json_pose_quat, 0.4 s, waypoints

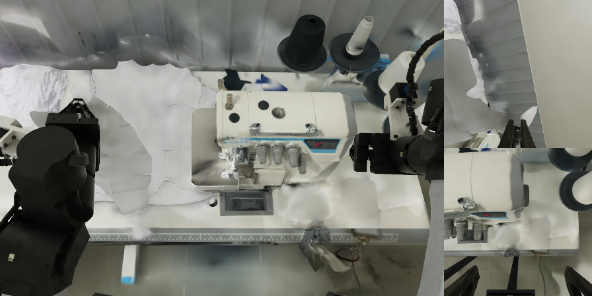R 275 -278 309, 46 0 -89, -2 -100 -1, 93. L 297 234 417, 95 19 -24, 28 -22 94, 9. Camera -7 22 879, 45 -2 -89, 0 -100 2
{"right": {"position": [0.275, -0.278, 0.309], "rotation": [0.002, -0.972, 0.011, -0.234], "gripper": 0.093}, "left": {"position": [0.297, 0.234, 0.417], "rotation": [0.323, 0.576, 0.536, 0.526], "gripper": 0.009}}

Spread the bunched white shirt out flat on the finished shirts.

{"left": {"position": [0.365, 0.231, 0.385], "rotation": [0.311, 0.597, 0.543, 0.503], "gripper": 0.000}}
